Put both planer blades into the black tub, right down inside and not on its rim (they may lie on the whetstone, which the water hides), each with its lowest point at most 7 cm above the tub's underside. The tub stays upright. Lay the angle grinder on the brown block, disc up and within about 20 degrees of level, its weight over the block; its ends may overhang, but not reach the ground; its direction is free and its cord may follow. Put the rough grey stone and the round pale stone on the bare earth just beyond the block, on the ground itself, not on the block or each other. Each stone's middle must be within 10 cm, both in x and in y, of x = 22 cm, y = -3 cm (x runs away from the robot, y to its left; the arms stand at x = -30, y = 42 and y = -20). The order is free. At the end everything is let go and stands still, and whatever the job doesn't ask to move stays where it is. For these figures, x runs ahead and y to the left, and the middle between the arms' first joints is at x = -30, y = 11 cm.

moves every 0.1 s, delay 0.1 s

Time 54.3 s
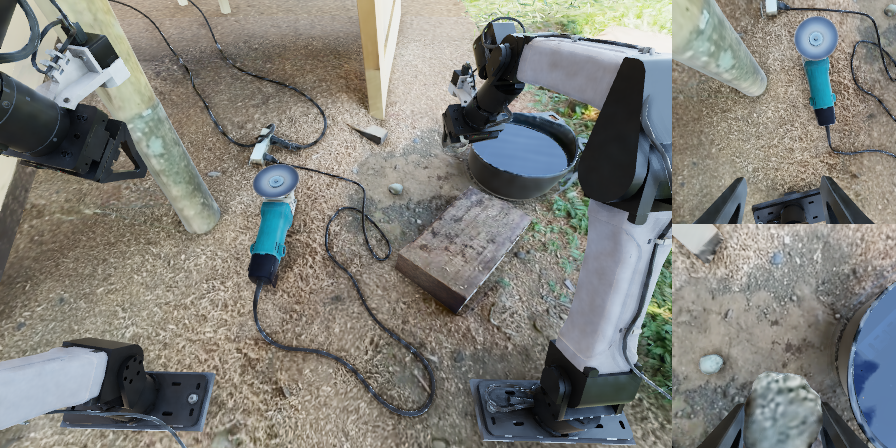C552 R563616396492592539599502516053 L431569328514589543595500470056

R477517525
R480521525503501500490
R485525524504501500490
R488526527506501500490
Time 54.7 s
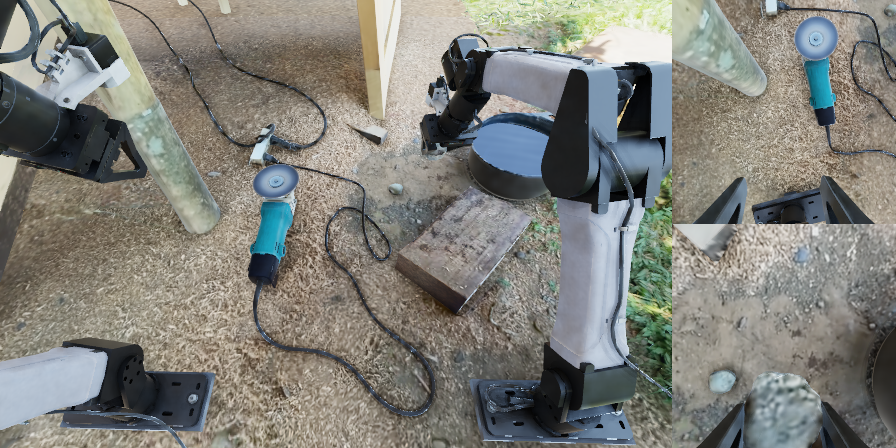C552 R555626399492594534599502516053 L431569328514589543595500470056

R493512526508501500490
R496510526509501500490
R497508525509501500490
R497511525509501500490
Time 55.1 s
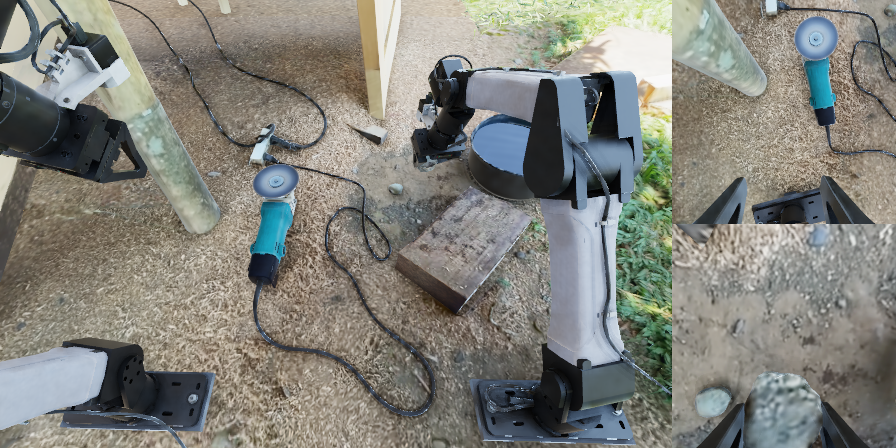C552 R553635401493594532599502517053 L431569328514589543595500470056

R497509521508501500490
R498509518507501500490
R498506517507501501490
R499508516507501501490
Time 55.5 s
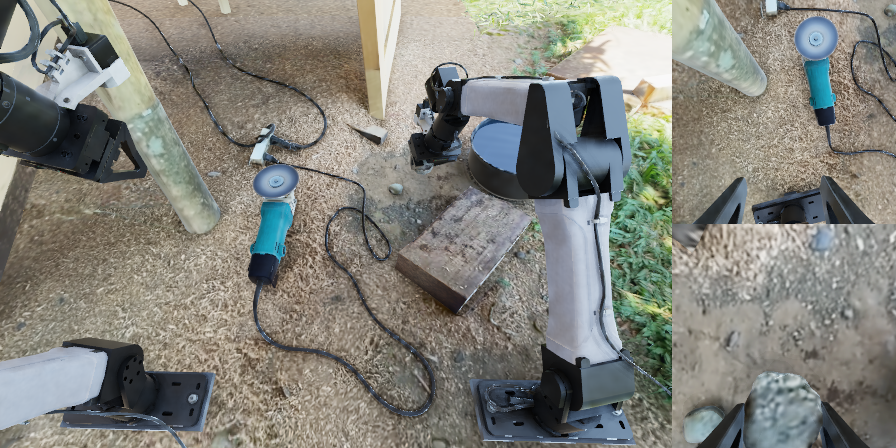C552 R552639404493594534599502517053 L431569328514589543595500470056

R499511513506501500490
R499509511505501500490
R499508511505501500490
R499508512505501500490
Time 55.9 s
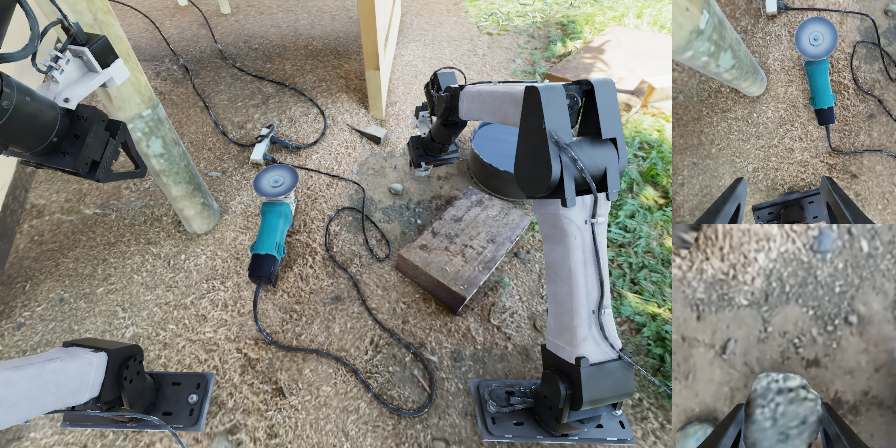C552 R552642405493593535599502516053 L431569328514589543595500470056

R499509511505501500490
R500510510504501500490
R500508509504501500490
R500504510504501500490
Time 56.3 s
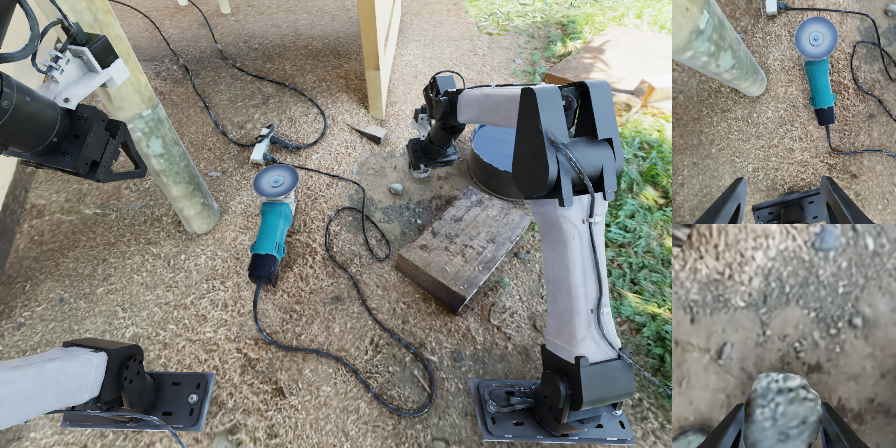C552 R552644405493593536599502516053 L431569328514589543595500470056

R500501510505501500490
R499501510505500500490
R499501510505501500490
R500501509504501500490
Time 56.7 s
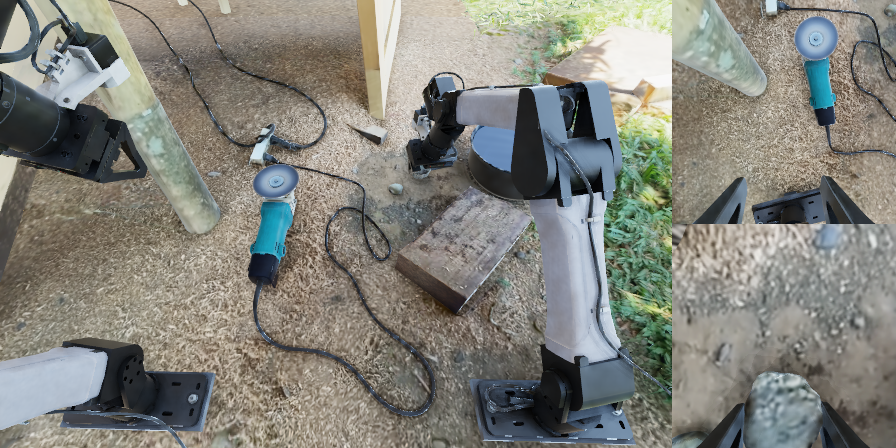C552 R552644406492593536599502516053 L431569328514589543595500470056

R500501508504500500490
R500501505
R500500503
hold
